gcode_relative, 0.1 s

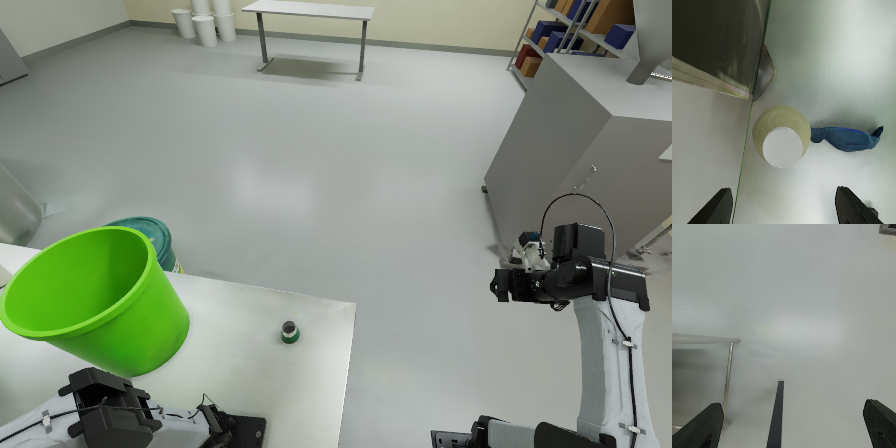R 275 -351 313, 48 -1 -88, 2 -100 2, 92. L -214 581 300, -1 41 -91, 100 8 3, 64. Camera -105 51 884, 69 3 -72, 7 -100 3

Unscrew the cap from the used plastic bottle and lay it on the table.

T2 G91 G1 X-0.8 Y3.2 Z-5.9 A-1.1 B0.0 C0.1 S65.4
